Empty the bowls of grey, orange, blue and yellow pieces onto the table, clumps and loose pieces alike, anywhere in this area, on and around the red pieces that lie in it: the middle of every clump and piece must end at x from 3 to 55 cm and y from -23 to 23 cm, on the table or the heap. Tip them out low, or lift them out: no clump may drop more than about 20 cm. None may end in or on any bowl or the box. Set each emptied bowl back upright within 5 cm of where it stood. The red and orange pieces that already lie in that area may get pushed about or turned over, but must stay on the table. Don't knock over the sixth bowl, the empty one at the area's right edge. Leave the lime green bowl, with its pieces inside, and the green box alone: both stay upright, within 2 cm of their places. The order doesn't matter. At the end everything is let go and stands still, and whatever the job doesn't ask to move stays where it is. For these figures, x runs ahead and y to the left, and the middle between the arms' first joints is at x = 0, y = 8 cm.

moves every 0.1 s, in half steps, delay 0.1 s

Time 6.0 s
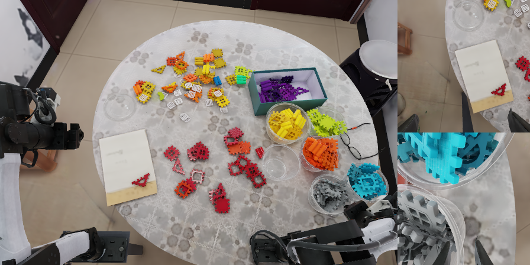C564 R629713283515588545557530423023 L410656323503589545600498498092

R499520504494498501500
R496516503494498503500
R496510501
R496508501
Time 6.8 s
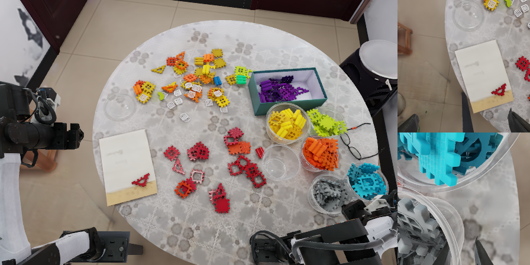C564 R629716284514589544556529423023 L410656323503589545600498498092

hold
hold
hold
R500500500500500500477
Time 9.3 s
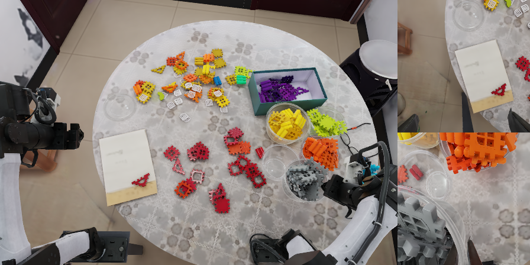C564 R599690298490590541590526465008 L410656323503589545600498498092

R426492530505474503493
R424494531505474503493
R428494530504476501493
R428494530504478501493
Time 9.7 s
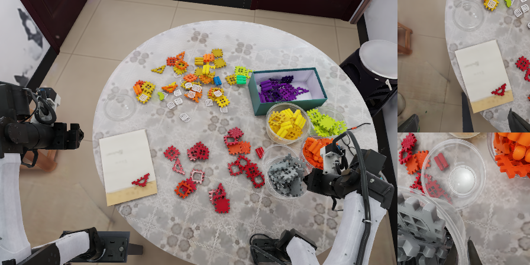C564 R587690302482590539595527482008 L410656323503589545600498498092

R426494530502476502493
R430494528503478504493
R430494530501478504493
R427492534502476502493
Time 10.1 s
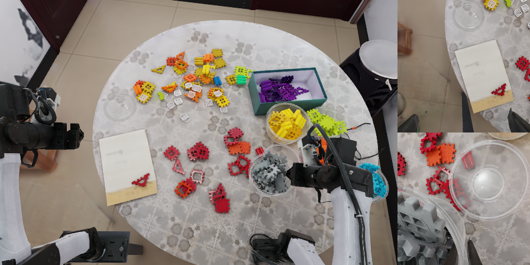C564 R574690307475590535596527500008 L410656323503589545600498498092

R427488536504476501493
R427482540507476503493
R426474542509476503493
R422472545509476503493
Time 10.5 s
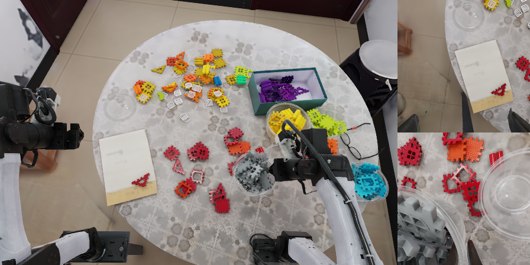C564 R560692311468591527594528518008 L410656323503589545600498498092

R420472543509474503493
R420474545509474503493
R420474545509474505493
R418472544509474505493
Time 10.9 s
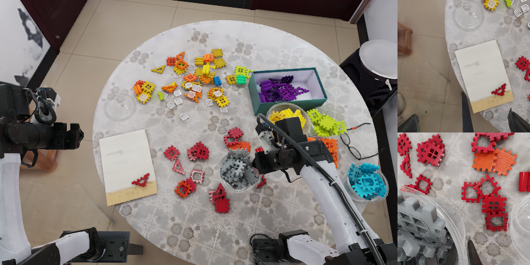C564 R547693316464591521590528534008 L410656323503589545600498498092

R416472542509472505493
R412472543509470507493
R439472534509480507493
R436472533509478507493
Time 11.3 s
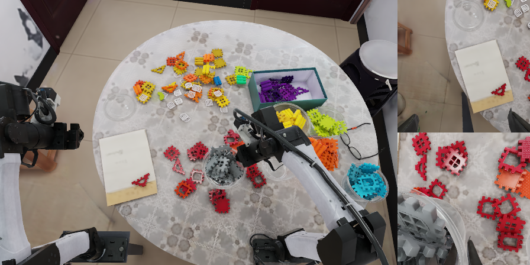C564 R534693321462591514584528546008 L410656323503589545600498498092

R427470534511474508493
R409472537509468509493
R433474527507474507493
R431472527508474509493
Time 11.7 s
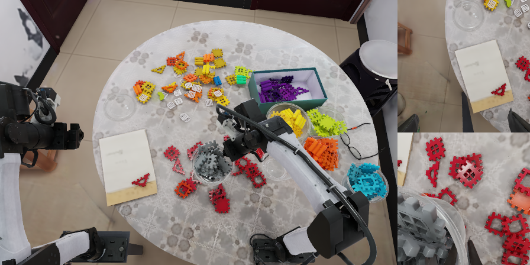C564 R524693326461591510578527556008 L410656323503589545600498498092

R423470527508470509493
R405472529506466509493
R428476518504472510493
R428480518506472509493
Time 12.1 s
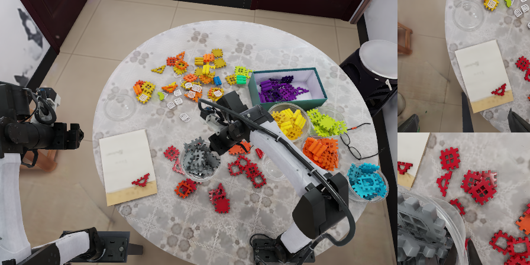C564 R512693330460592505570527566008 L410656323503589545600498498092

R424480520506470509493
R405484526506466511493
R430486515504472510493
R434498515504474512493
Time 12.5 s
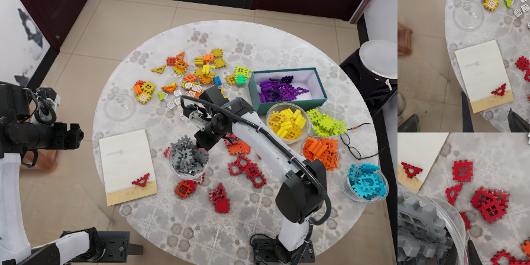C564 R503693332460592501562526574008 L410656323503589545600498498092

R430504517504472512493
R416514520504470512493
R435510511502474510493
R440510506502476510493
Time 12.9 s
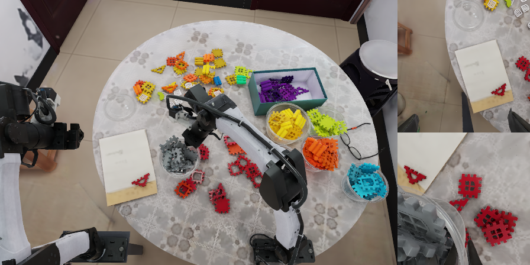C564 R492699336460591495551527582008 L410656323503589545600498498092

R443504511502476510493
R439506512502476512493
R444510507502478510493
R454504505502480510493
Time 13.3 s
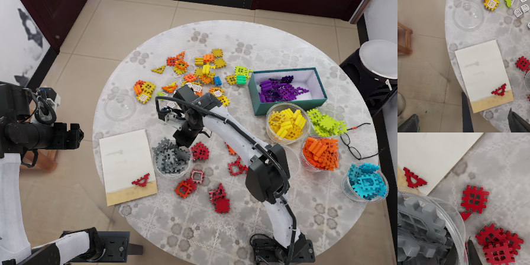C564 R484704337460591491543527586008 L410656323503589545600498498092

R464492504502484512493
R468488505502486512493
R470488503502488512493
R468490503502488510493
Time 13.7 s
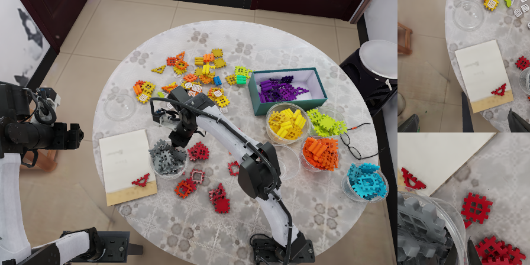C564 R481707338461591489538527589008 L410656323503589545600498498092

R469492499500488510493
R470492501500488510493
R472492501500488510493
R474488502502490510493
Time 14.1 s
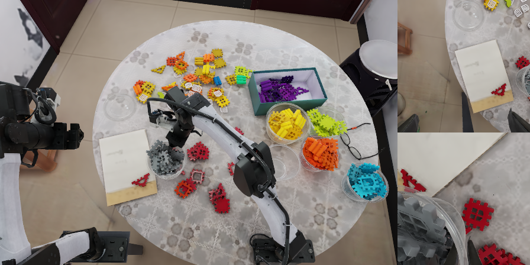C564 R478709338461591487535527590008 L410656323503589545600498498092

R478486500502492510493
R481482497502494510493
R484480499500494510493
R486480498500494510493
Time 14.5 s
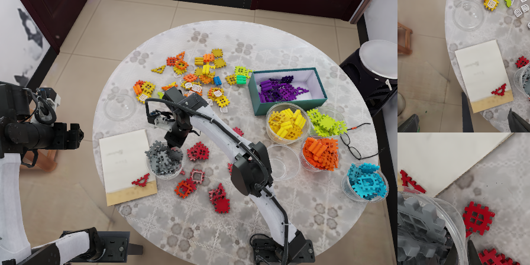C564 R477710339461591487533527590008 L410656323503589545600498498092

R486480500500494510493
R490486500499496508493
R494490499
R498498498
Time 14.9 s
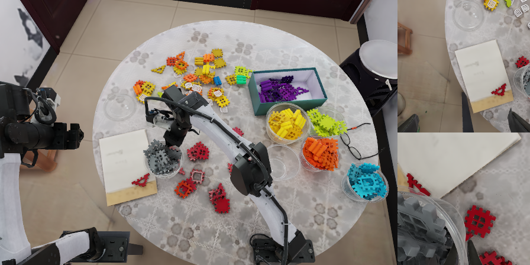C564 R475708339458590486530528591008 L410656323503589545600498498092

hold
hold
hold
hold
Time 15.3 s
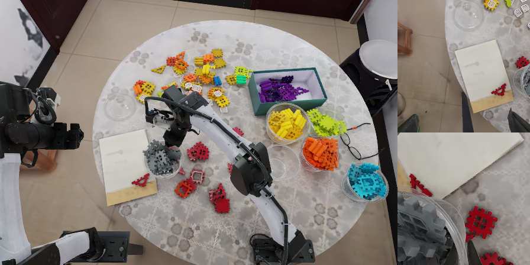C564 R475707338458589485529529591008 L410656323503589545600498498092

R500494502507498503493
R500488500513496504493
R501476492526490508493
R504450485536486512493
R505424481547482517493
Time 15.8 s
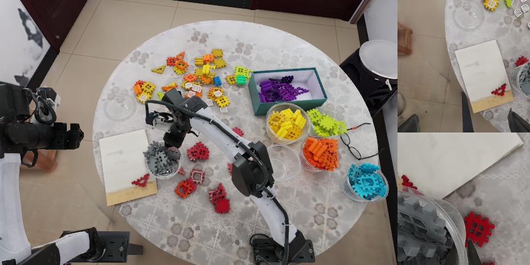C564 R474711339455589489526524593008 L410656323503589545600498498092

R507416481549480516493
R511432480549482514493
R513450480549482512493
R517462477548482510493
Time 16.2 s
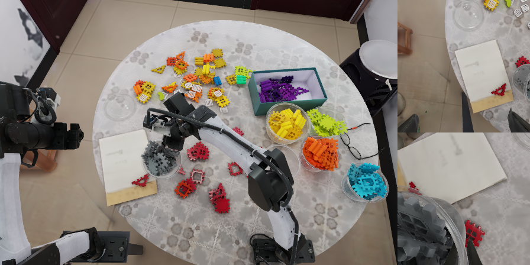C564 R472701337444582506514502599008 L410656323503589545600498498092

R518462475548482510493
R519460477548484510493
R519460477549484512493
R520466476549484512493
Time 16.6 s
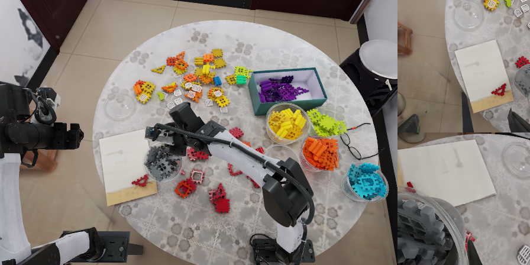C564 R472697334435573519504479598008 L410656323503589545600498498092

R522472474549484512493
R522478472548486510493
R522482472548486510493
R522484472549486512493
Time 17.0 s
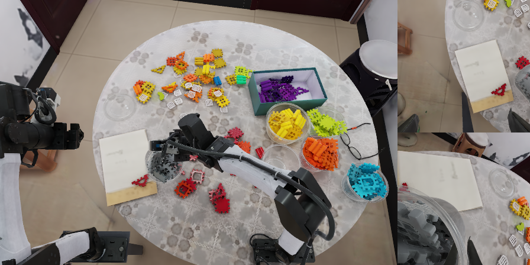C564 R472694331425560528498455589008 L410656323503589545600498498092

R524488474549486512493
R524492472548486510493
R523496470546484511493
R521496466547484513493
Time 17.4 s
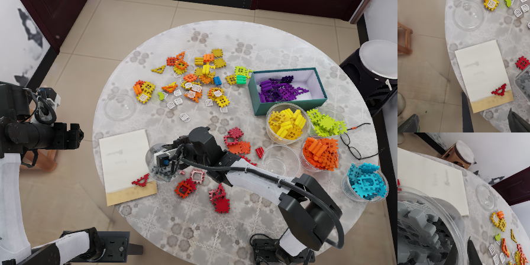C564 R473693329417544535496433574008 L410656323503589545600498498092

R521496466545482513493
R523490466545482513493
R523484468545482513493
R523488470545484513493
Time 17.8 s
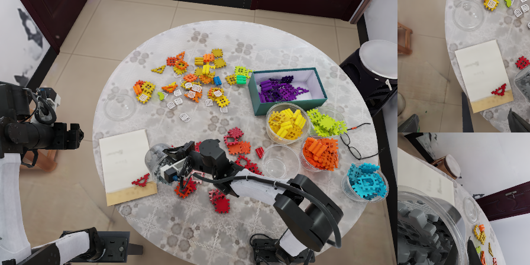C564 R474691324410526534497416554008 L410656323503589545600498498092

R524494474545484513493
R527508479542486511493
R530524483540486508493
R530530483537486506493
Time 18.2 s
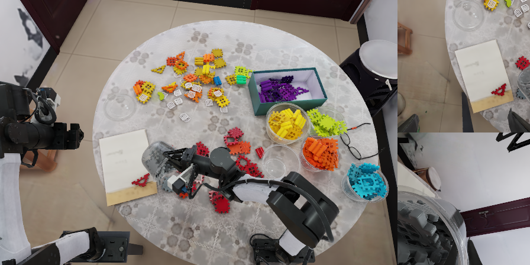C564 R475686320404505528504404529008 L410656323503589545600498498092

R527526481538486508493
R518510487538486510493
R509498492538486508493
R493466507527492506493
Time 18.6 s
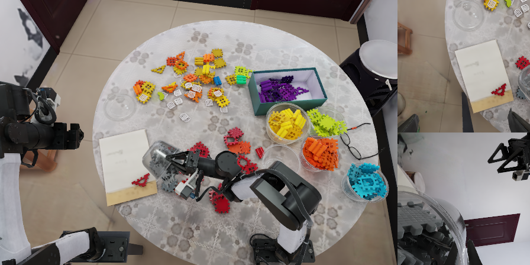C564 R477687317402492517510401507008 L410656323503589545600498498092

R477430522519498505493
R478420526511504506493
R485416521509506509493
R496436513507506507493
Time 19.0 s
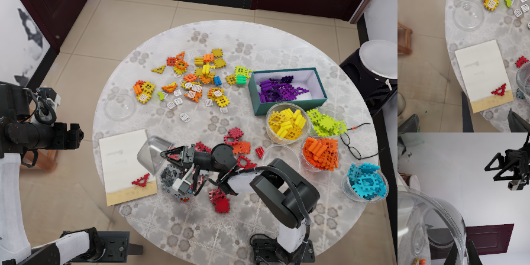C564 R473682320401491511509400500008 L410656323503589545600498498092

R504458510505508505493
R507470505505508505493
R507474505505508505493
R507474505503508506493
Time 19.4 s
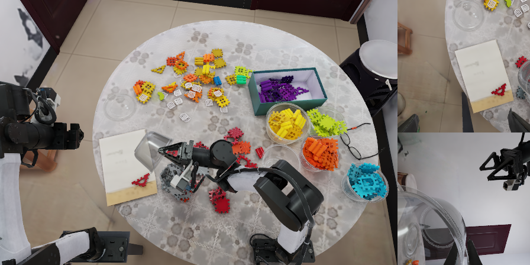C564 R472679321401490511510401499008 L410656323503589545600498498092

R507474505503506506493
R507476503503506506493
R505486503501506504493
R505494505
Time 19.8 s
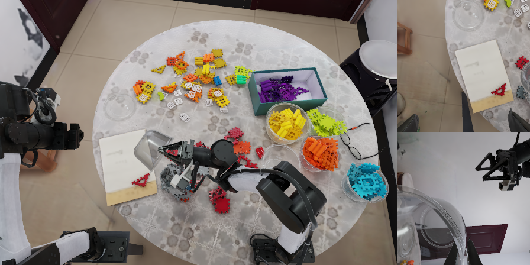C564 R473676321401488512512401496008 L410656323503589545600498498092

R503502504
hold
R502504498
R502506498
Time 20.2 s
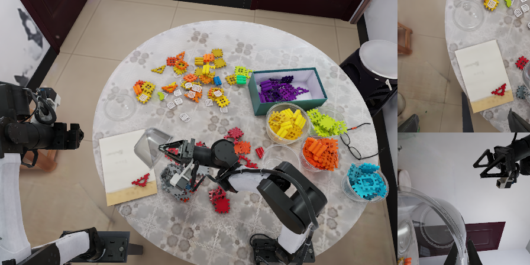C564 R473675322402487514513401496008 L410656323503589545600498498092

R501506496
R501506496
R501506496
R500504498
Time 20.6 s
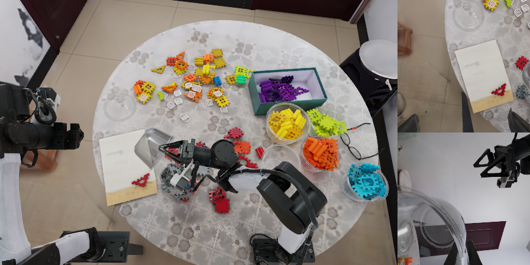C564 R473675321402487514513401496008 L410656323503589545600498498092

hold
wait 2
R500486500492504503493
R500474502485510507493
R501452506474518512493
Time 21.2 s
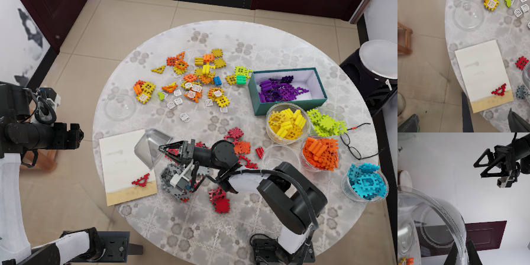C564 R473675321402487514513401497008 L410656323503589545600498498092

R502440512466526516493
R511446516458530517493
R517456519457534519493
R545476517455536520493
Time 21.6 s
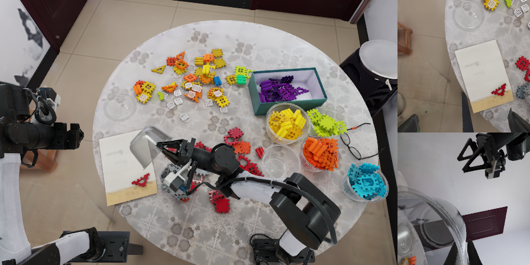C564 R472666320405483524520402509008 L410656323503589545600498498092

R567492513453536520493
R584502509456534517493
R588506506458530517493
R576508504466524514493
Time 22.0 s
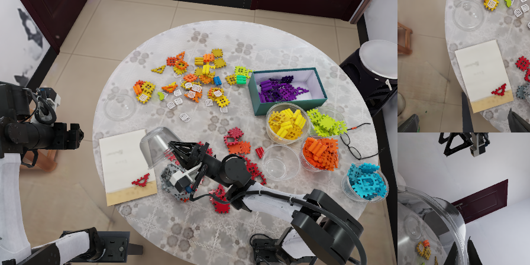C564 R483662319413481545533409526008 L410656323503589545600498498092

R576510504468524515493
R581514501466524514493
R575516502470522513493
R579510501470524515493
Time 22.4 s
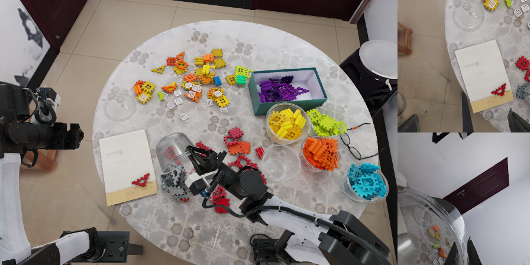C564 R494662316419483556541416535008 L410656323503589545600498498092

R584516505468526513493
R580514507470524513493
R582508505472526517493
R584516503470526515493
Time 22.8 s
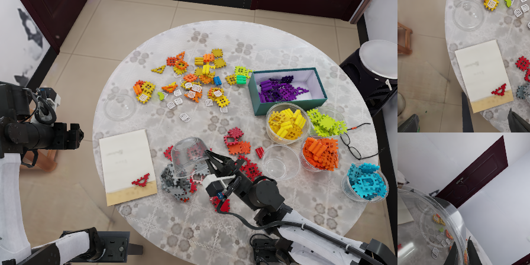C564 R507663313426487566551425542008 L410656323503589545600498498092

R580518503472524515493
R582512503472524517493
R583518501470524515493
R577516500472522515493
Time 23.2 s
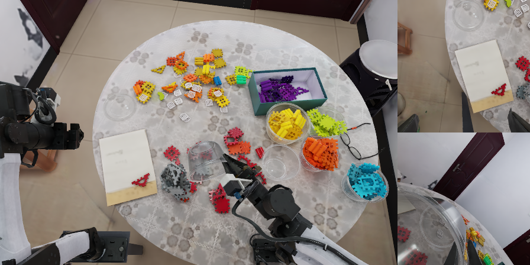C564 R521665311436494576561436547008 L410656323503589545600498498092

R577512498472522517493
R580516495470522517493
R574506494475522518493
R574492492479520520493
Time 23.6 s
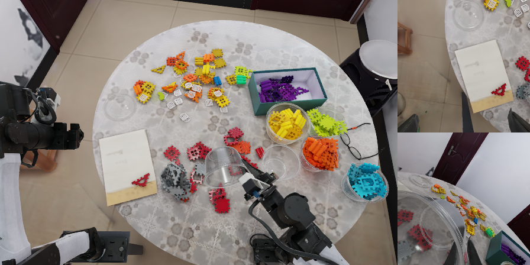C564 R535670309446504584571448548008 L410656323503589545600498498092

R575488490477520520493
R569476487481516521493
R562470480483512523493
R561480476481510521493
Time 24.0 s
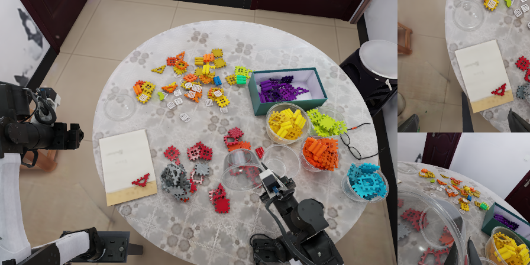C564 R550674308461514591582460541008 L410656323503589545600498498092

R548484474483506519493
R542484471485502521493
R541488467483502521493
R525484470488498516493
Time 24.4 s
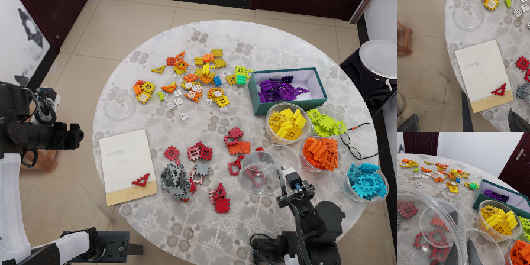C564 R563676307474522594590472532008 L410656323503589545600498498092

R515480469490492514493
R522488472488492512493
R523484482495492507493
R524474488502490500493
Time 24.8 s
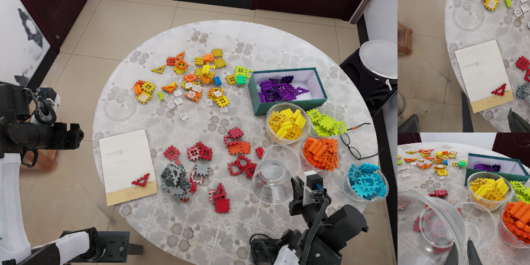C564 R576681300487538592598493517008 L410656323503589545600498498092

R536474486502494498493
R543474491503498491493
R558480493504500485493
R565486487498506488493
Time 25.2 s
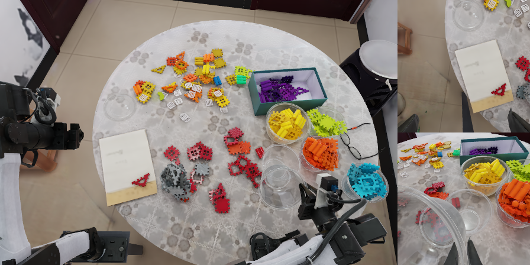C564 R582684297488545588599506511008 L410656323503589545600498498092

R561488490497508492493
R567496487491512495493
R572502480486518500493
R568502483486518504493
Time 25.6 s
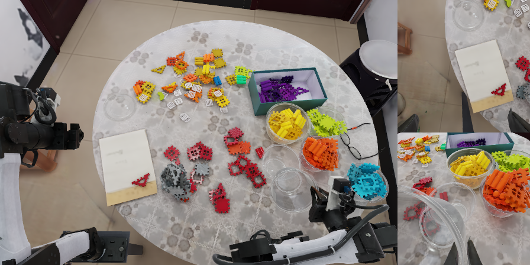C564 R592685294494550586600507503008 L410656323503589545600498498092

R572508480485520507493
R579510477482524511493
R569508479484524513493
R571512476482526517493
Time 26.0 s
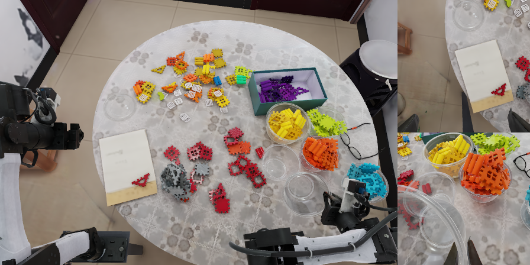C564 R602689291500559581599510492008 L410656323503589545600498498092

R577516475482530517493
R571510478484526517493
R571514474483528521493
R579514473481532519493
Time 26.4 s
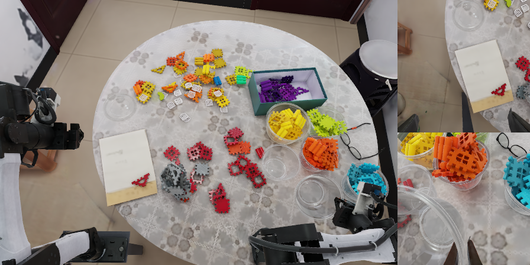C564 R611693288504567574597516480008 L410656323503589545600498498092

R573510476484528515493
R570510472483532521493
R578510469480536524493
R572518470478540526493
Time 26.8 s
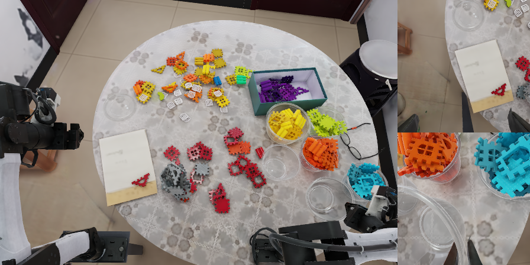C564 R622697284507576564590523463008 L410656323503589545600498498092

R554526473476542526493
R531540481478536526493
R520546489481530521493
R511548494487524518493
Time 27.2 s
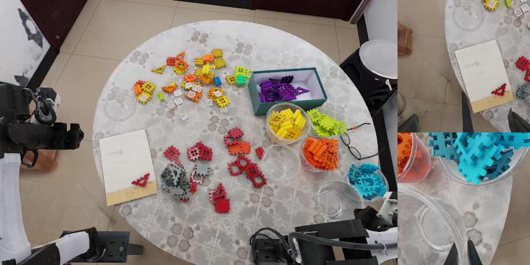C564 R630703280510585552578526444008 L410656323503589545600498498092

R499550494489518518493
R493540495493512517493
R494534499496508515493
R496530501500504510493
